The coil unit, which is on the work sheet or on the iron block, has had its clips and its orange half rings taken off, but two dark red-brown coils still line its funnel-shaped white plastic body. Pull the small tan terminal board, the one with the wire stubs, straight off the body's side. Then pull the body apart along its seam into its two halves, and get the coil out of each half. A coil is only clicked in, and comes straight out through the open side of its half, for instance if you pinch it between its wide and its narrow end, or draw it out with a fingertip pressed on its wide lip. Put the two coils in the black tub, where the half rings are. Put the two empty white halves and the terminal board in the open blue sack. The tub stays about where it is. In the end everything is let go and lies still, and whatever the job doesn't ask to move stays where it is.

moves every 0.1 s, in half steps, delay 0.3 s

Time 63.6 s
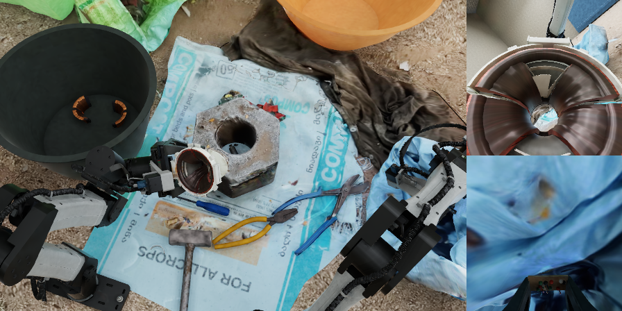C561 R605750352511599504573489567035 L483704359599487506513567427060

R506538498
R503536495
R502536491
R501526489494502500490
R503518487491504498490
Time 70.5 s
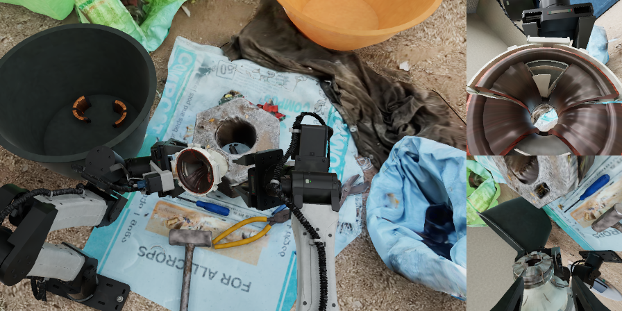C561 R500704352436563543506560421049 L483704359599487506513567427060

R487442489524494504500
R487444489524494504500
R487448491522494504500
R491462498515496502500
R494476502509496502500
R497480503509498502500
R497482503507498502500
R497484503507498502500
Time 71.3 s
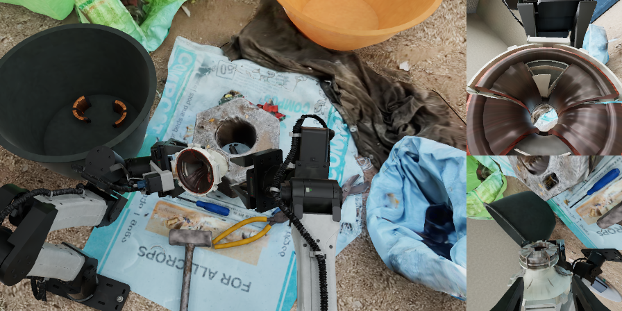C561 R499699350434559546506566425049 L483704359599487506513567427060

R497484503506498500500
R497484503506498500500
R497484503506498500500
R497486503506498500500
R499486502506498500500
R499486502506498500500
R497486503506498500500
R497486503506498500500
R499486502506498500500
R499486502506498500539
R497486503506498500539
R497486503506498500520
R497486503506498500500
R497486503506498500500
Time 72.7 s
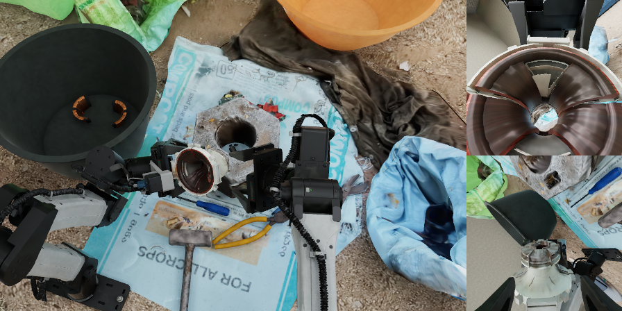C561 R499698350434559546506566425078 L483704359599487506513567427059

R497486503506498500500
R500488515510502499500
R503492526512506497500
R491508536510508497500
R481524543504508499500
R472542541499506498500
